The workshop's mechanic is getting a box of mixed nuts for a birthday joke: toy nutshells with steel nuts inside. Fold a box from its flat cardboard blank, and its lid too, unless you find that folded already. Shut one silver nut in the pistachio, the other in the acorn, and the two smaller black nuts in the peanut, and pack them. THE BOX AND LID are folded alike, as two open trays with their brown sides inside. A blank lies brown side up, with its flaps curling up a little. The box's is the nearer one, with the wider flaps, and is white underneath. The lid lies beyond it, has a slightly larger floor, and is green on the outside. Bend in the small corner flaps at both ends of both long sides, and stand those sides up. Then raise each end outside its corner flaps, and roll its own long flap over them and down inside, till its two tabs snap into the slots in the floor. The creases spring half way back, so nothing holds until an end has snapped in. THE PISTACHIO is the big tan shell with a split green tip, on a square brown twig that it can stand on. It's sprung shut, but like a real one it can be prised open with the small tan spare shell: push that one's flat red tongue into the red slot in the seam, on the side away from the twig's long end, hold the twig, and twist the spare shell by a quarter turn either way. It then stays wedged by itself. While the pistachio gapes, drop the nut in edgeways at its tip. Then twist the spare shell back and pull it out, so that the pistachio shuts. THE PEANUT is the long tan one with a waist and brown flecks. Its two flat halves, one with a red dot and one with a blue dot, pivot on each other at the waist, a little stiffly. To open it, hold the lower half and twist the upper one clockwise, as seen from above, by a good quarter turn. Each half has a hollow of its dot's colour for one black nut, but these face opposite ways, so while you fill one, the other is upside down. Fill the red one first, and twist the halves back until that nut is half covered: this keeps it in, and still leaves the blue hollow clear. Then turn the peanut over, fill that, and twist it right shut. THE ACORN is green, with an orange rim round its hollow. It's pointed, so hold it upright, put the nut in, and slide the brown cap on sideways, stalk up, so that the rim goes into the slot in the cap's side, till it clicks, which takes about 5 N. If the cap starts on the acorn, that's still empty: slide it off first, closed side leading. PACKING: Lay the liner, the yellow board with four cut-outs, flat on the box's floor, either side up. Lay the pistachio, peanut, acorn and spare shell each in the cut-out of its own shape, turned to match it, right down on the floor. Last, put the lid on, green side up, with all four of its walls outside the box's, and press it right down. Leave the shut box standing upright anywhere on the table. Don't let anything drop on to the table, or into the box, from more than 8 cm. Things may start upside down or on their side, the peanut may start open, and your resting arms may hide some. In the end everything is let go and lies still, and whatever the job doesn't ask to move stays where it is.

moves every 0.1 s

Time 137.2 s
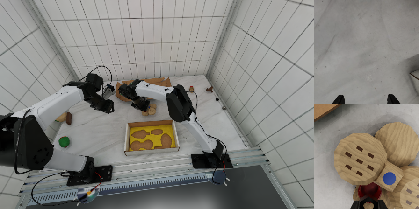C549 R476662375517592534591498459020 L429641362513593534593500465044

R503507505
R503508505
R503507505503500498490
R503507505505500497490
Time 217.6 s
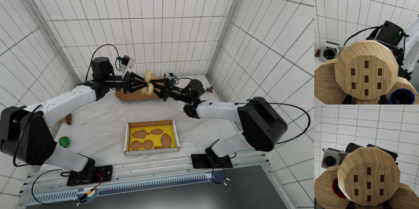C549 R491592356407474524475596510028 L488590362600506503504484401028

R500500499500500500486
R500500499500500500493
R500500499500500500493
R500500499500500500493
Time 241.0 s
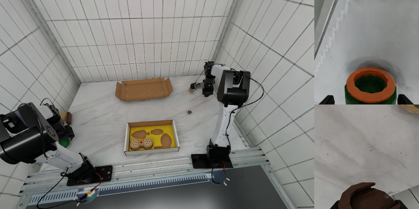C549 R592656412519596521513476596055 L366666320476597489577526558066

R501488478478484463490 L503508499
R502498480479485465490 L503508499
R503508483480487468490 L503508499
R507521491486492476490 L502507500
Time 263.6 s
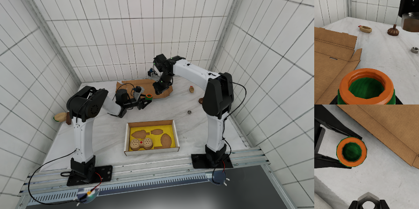C549 R502634387468591527569503572023 L487650397589513543543497410048

R484493507504497504500 L523476503517513494490
R487493506503498504500 L518478500514511495490
R488492506503498504500 L514480499512509496490
R489492507503498504500 L511482497511507496490
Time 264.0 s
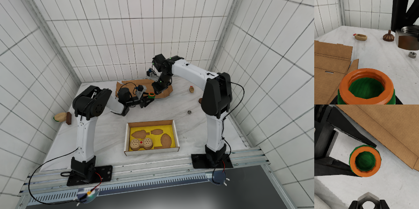C549 R501634387468591527569503573023 L491648399592508538538502407048

R490492506503498504500 L508483496509506497490
R490493505503498504500 L507485496509506497490
R490493505503499504500 L506485497508505497490
R490493505503499504500 L506485497508505497490
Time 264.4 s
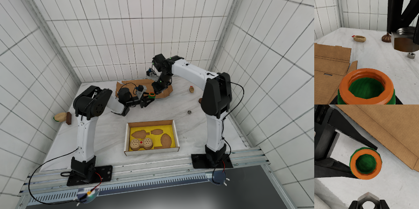C549 R501634387468591526568503573023 L492648398593507537537503407048

R490493505503499504500 L506485497508505498490
R490493505503499504500 L506485497507505498490
R490493505503499504500 L506485498507504498490
R491493505503499504500 L505485498507504498490
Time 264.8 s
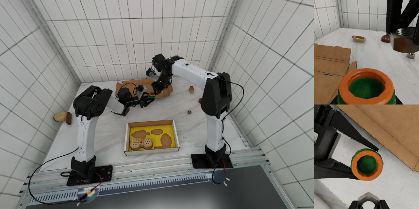C549 R500634387467590527568503573023 L492648398593507536536503407048

R492494505503499503500 L506486498507504498490
R495495504502500502500 L505486498507504498490
R497497504 L505486498507504498490
R497498503 L505485498507504498490
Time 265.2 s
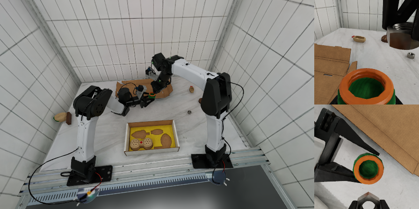C549 R499633388465590528568503574023 L492648398593507536536503407048

R498499503 L506486498507504498490
R498499502 L505486498507504498490
R498499502 L505486498507504498490
R498499502 L505485498507504498490
R498499502 L506486498507504498490
R498499502 L505486498507504498490
R498499502 L505486498507504498490
R499499502 L505486498507504498490
L505485498507504498490
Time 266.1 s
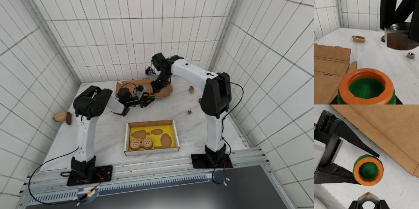C549 R499633388465589528567503574023 L492648398593507536536504407048

L506486498507504498490
L505487498507504498490
L505488497506503498490
L504489497506503498490
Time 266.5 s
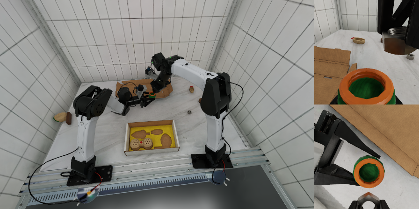C549 R499633389465589528567503574023 L492647398593506536535505407048

L504490498506503498490
L504490498505503498490
L504490498505503498490
L504491498505503498490
L504491498505503498490
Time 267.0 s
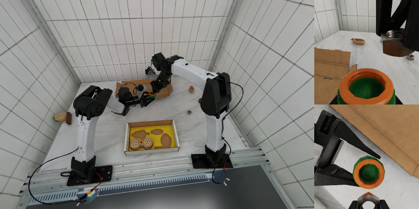C549 R499633389465589528567503574023 L492647398593505536535505407048

L504491498505503499490
L503491498504503499490
L504491498504503499490
L504491498504503499490
L503491498504503499490
L503491498504503499490
L503491498504503499490
L503491498504502499490
L503491498504502499490
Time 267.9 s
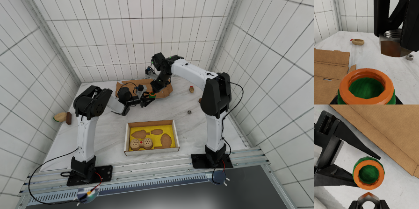C549 R499633389465589528567503574023 L492646398594505535535506406048

L503492499504502499490
L503492499504502499490
L503492499504502499490
L503492499503502499490
L503493498503502499490
L502494499503501499490
L502494498503501499490
L502494499503501499490
L502495499502501499490
L502495499
L502495499
L502495499
L502495499
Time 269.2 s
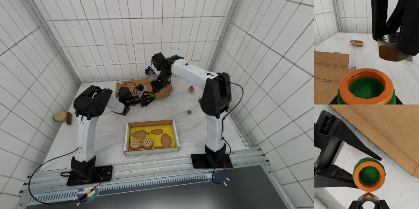C549 R499633389465589528567503574023 L493646398594504534534507406048

L501495499
L501496499
L500497500
L500497500
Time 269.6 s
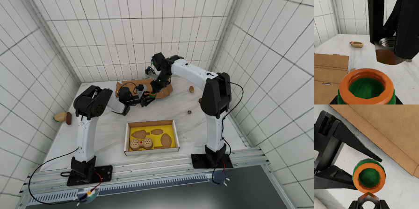C549 R499633389465589528567503574023 L493645398594503534533508406048

L500498500
L500498500
L500498500
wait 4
R497501503
R494503506
R492505508
R492507507
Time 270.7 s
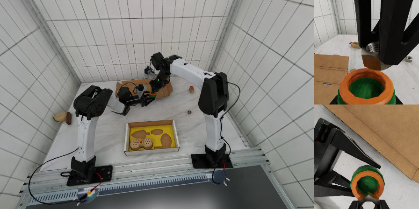C549 R497633391464589529568503574023 L493645398594503533533508406048

R493507505
R495507503
R496506501
R496506501
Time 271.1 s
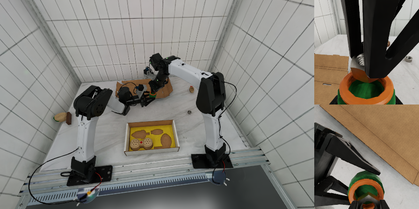C549 R496635392465589529568503573023 L493645398594503533533508406048

R495506501502499501500
R494507501503499502500
R496509500505499505500
R497507498507499508500
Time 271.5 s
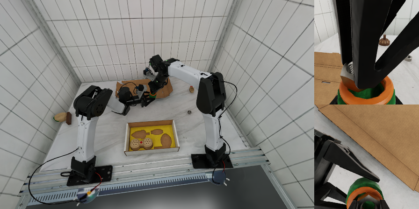C549 R494638394462587532568503574023 L493646398594504533533506406048

R499503496510499511500 L500496500
R500502495511499513500 L500494500504500499490
R499501495507499510500 L500494500504500499490
R499501496503499506500 L500494500504500499490
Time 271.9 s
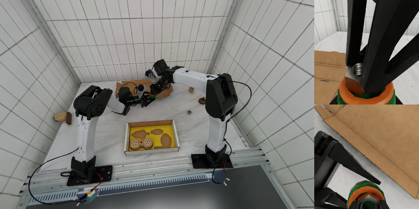C549 R494639393453579540567502574023 L493646398594505533533506406048

R498501497501499503500 L500494500504500499490
R500501496 L500494500503500499490
R500502495 L501495499503501499490
R501502494 L502495499503501499490
